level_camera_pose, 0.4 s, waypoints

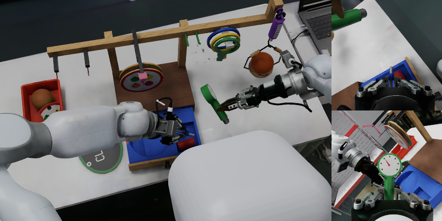R 159 1078 533, -91 37 -19, 14 69 71, 22. L 63 1196 504, 51 83 23, -18 37 -91, 13. Camera 1314, 0 90 44, 100 0 0
R540770383409537481514569571022 L516799376551583523482537409013

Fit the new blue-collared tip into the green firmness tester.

R540770383409537481514569571000 L516790370554579528450557435000
